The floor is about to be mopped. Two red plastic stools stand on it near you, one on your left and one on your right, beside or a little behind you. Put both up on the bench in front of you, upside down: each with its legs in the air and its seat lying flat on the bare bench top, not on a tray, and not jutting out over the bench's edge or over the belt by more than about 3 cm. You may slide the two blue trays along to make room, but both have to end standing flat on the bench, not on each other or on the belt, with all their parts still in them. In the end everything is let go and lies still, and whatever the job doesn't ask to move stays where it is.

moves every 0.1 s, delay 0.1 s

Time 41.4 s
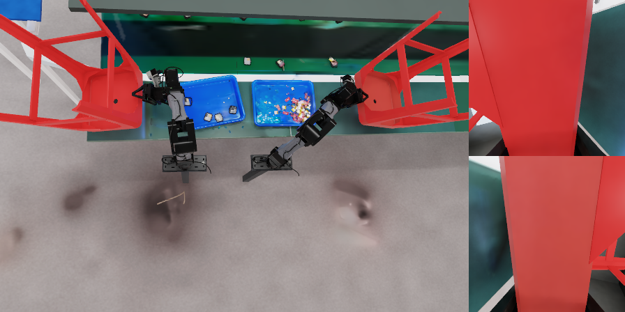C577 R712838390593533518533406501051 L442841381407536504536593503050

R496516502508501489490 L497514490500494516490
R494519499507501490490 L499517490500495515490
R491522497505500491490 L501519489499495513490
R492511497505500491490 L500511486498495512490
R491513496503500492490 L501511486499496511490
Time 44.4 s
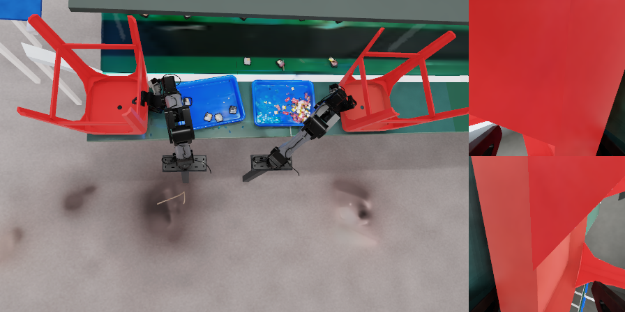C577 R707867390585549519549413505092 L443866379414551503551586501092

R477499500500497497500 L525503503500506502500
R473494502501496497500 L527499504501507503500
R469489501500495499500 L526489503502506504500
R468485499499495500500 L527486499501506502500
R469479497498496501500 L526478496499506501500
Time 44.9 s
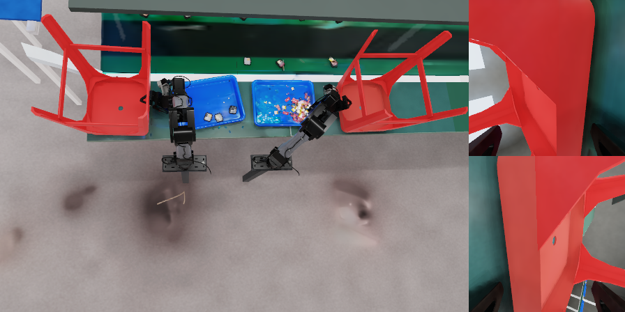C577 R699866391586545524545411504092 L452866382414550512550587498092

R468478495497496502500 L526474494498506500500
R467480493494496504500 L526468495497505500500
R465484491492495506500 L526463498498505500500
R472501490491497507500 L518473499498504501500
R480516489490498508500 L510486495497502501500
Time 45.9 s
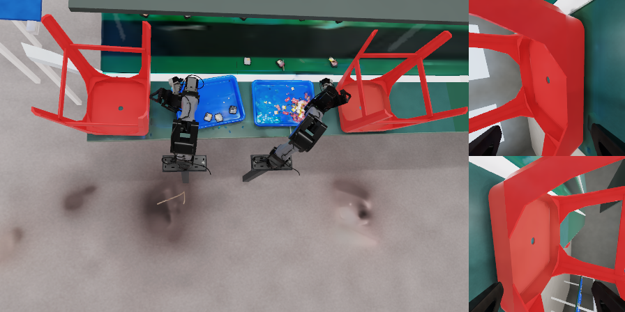C577 R689848392586540531541409504092 L463853381415550519549587493092

R493515495495500504500 L502498502
R496508497497500503500
R498505498
hold
hold
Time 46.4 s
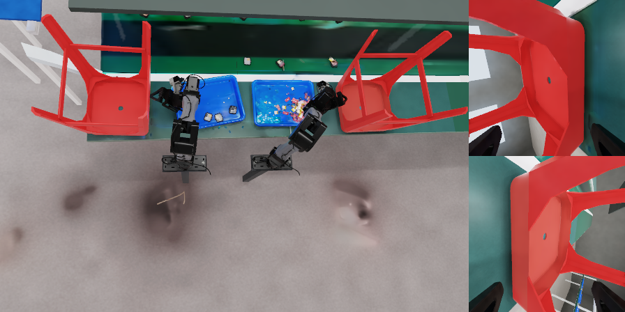C577 R686853390584546529545411510092 L463852381415549519549587493092

hold
R501498500
R501498500
hold
R501498501
hold
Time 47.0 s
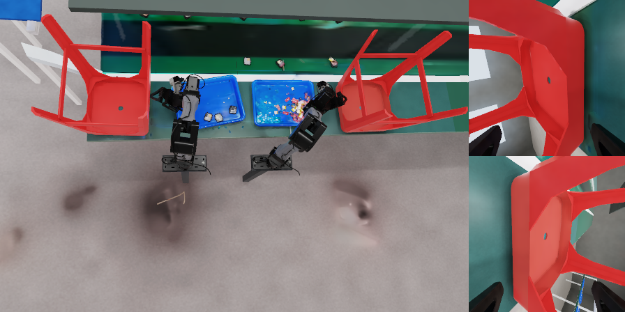C577 R686853390584546529546412510092 L463852381415549519549587493092

R501498500
hold
hold
hold
hold
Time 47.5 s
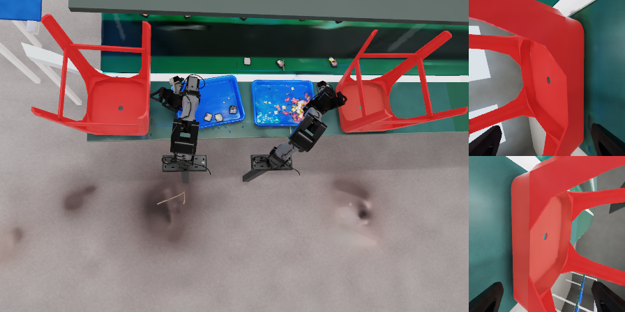C577 R686853390584546529546412510092 L463852381415549519549587493092

hold
hold
hold
hold
hold
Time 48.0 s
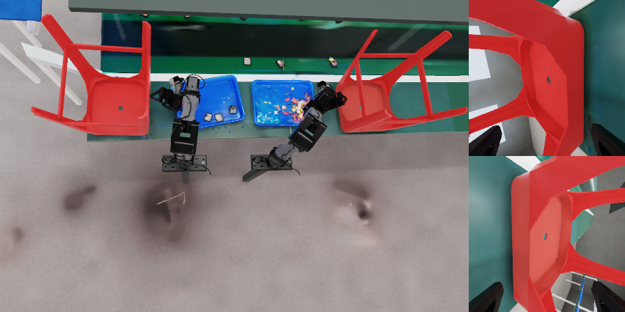C577 R686853390584546529546412510092 L463852381415549519549587493092

hold
hold
R500499501
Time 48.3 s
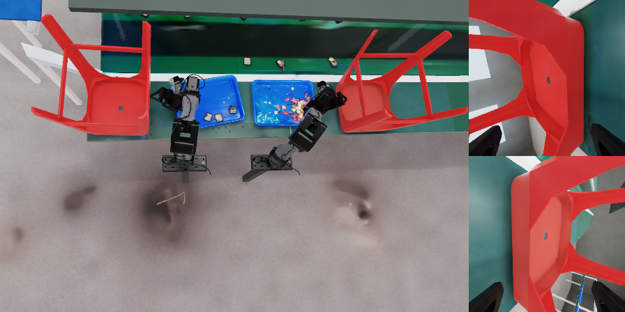C577 R686853390584546529546412510092 L463852381415549519549587493092

done
